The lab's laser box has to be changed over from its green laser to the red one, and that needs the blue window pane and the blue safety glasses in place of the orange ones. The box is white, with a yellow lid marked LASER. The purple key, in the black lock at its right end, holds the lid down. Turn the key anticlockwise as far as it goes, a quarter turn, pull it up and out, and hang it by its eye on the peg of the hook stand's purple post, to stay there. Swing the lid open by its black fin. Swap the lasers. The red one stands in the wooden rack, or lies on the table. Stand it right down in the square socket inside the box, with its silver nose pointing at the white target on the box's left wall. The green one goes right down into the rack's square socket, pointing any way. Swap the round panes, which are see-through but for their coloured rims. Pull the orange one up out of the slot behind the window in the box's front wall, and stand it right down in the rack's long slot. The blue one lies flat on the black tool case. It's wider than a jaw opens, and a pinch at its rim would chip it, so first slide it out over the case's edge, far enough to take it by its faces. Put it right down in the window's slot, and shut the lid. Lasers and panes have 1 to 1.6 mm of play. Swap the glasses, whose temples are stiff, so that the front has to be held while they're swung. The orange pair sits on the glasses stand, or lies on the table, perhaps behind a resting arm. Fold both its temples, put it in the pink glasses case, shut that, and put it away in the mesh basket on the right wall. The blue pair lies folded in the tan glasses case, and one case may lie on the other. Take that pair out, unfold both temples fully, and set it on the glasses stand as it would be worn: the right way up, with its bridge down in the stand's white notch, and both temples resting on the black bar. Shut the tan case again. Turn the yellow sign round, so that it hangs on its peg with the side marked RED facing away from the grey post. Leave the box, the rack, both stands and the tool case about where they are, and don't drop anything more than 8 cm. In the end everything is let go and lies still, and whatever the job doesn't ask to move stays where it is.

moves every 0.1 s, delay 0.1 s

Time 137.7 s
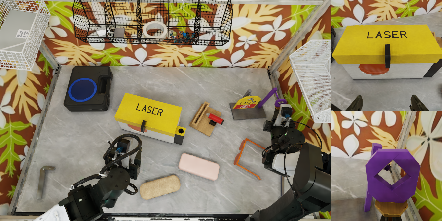C563 R625685342529511595595482473007 L474667302527541587596499471056

hold
hold
hold
hold
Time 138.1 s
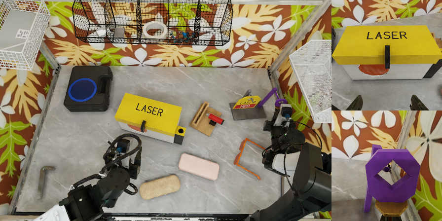C563 R625684342529510595595482473007 L474667302527541587596498471056

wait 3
R500502501
R499502502
R500502504
R500502505
R500502507
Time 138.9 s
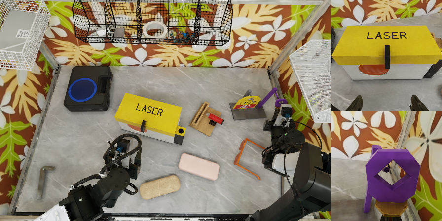C563 R625685342529510595595482473007 L474667302527541587596498471056

R500500508501499500494
R500499509
R500498509
R500496509
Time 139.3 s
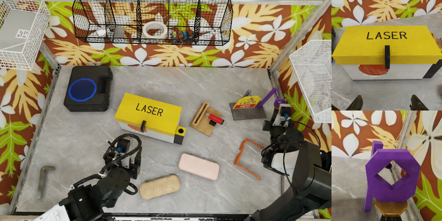C563 R625686343529511595595483473007 L474667302527541587596498471056

R499496509
R500497509502499499494
R500498509
R500497509
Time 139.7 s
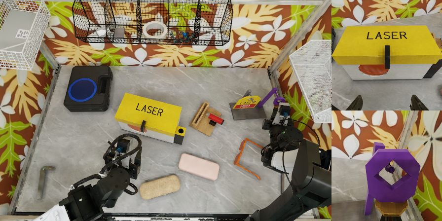C563 R625686344529511595595483473007 L474667302527541587596498471056

R500496509
R500495508
R500497506
R500497505
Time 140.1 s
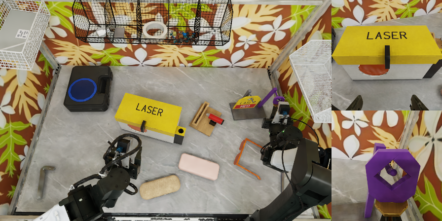C563 R625686346528510595595483474007 L474667302527541587596498471056

R500497505
R500496505
R501496505
R501496505
R501496505
R500496504
R500497504
R500498504
R500498503
